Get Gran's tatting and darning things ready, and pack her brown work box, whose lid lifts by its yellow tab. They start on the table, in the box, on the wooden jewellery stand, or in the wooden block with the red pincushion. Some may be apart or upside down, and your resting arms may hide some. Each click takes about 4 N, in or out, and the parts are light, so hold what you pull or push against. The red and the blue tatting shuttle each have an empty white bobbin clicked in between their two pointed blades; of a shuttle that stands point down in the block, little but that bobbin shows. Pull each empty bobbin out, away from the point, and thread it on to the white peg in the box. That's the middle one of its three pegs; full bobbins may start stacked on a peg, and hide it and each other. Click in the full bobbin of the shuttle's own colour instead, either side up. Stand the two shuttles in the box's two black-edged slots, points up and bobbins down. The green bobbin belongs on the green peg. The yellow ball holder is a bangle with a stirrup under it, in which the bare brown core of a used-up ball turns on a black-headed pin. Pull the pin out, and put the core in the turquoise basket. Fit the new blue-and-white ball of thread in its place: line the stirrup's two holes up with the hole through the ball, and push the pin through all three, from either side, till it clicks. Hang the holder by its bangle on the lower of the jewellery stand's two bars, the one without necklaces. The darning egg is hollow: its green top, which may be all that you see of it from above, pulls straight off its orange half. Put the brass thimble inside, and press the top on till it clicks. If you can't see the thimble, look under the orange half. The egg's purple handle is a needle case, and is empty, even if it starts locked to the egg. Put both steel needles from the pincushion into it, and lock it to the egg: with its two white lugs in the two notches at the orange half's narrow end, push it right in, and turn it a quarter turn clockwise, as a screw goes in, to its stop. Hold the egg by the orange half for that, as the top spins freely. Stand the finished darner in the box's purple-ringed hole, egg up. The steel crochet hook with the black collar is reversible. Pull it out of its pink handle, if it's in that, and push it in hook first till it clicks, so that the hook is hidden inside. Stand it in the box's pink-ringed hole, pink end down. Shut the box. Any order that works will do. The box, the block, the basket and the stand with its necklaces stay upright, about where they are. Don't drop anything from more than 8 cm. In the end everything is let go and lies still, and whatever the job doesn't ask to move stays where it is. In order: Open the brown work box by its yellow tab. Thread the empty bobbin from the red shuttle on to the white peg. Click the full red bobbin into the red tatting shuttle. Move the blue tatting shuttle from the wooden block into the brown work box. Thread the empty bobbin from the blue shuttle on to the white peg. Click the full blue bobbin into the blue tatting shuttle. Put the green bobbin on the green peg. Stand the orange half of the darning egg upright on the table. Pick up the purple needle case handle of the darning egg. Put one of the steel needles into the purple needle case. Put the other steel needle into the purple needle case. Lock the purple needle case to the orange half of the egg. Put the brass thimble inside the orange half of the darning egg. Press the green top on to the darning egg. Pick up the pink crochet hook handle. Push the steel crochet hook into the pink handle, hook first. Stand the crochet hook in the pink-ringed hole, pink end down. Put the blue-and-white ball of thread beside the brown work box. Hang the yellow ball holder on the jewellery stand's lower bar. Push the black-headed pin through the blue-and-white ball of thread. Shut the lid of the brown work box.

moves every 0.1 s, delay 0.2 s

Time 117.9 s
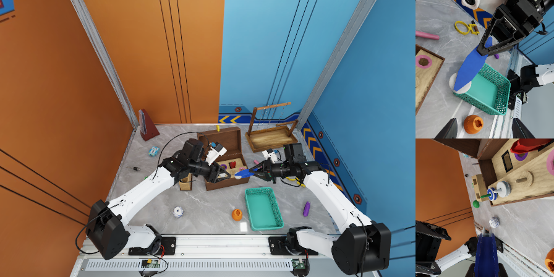C549 R548669343415548520544587480019 L522659338589546501529447420051

R500500485496496504490 L509527493518528518500
R500499487496497504490 L507526491512523515500
R499499487496497504490 L506528488506516511500
R499499487495497503490 L508527488502510508500
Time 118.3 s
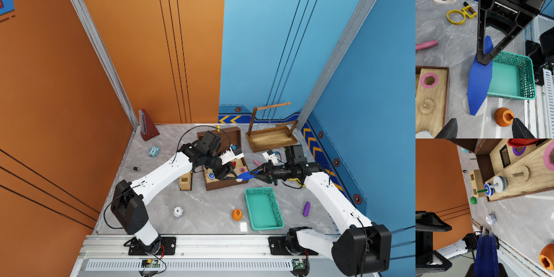C549 R549670341414548518545587482019 L531663341578563492511475404051

R499499488495497503490 L504521489499506506500
R499499488495498503490 L501516491498504505500
R499499489496498504490 L498513494498502504500
R499499489496498504490 L498512494498502504500
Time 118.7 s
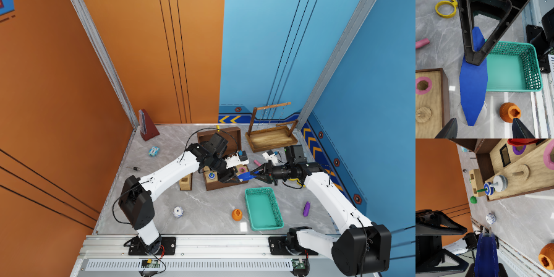C549 R549670341414548518545587482019 L534668339573567488503480402051

R499499489496498504490 L498511494497502503500
R499498489496498504490 L498511493497502503500
R499498489496498504490 L498511493497502503500
R499498490496498503490 L498511493497502503500
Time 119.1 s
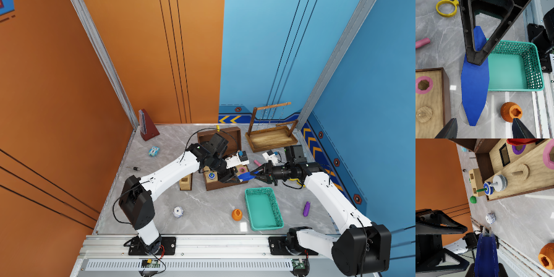C549 R549671341414548518545587482019 L533668339573568489503481402051

R500499491496498502490 L498511493497502503500
R500500491496498502490 L498511493497502503500
R500499492497499502490 L497511493497502503500
R500499493497499502490 L497511493497502503500
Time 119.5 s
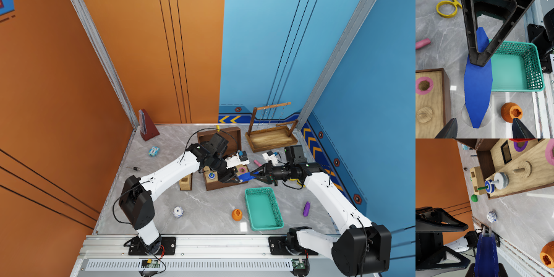C549 R548670340414547517545588482019 L534668339573567489503481402051

R500499493497499502490 L498511493497502503500
R500499493497499502490 L498510493497502503500
R500499493497499502490 L498510493497502503500
R500499493497499502490 L498510494497502503500
R500499493497499502490 L498510494497502503500
R500499494 L498510494497502503500
R500500496 L498510494497502503500
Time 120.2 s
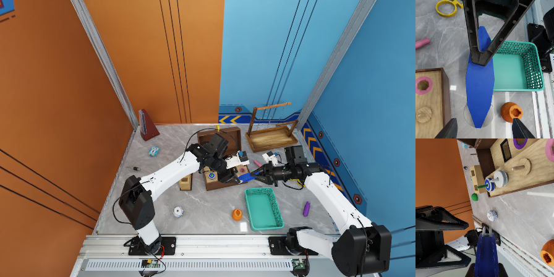C549 R549670340413547516544588481019 L534668339573568489503481402051

R500500498 L498510494497502503500
R500501498 L497509494497502503500
L497507494497501503500
L497505495498501502500
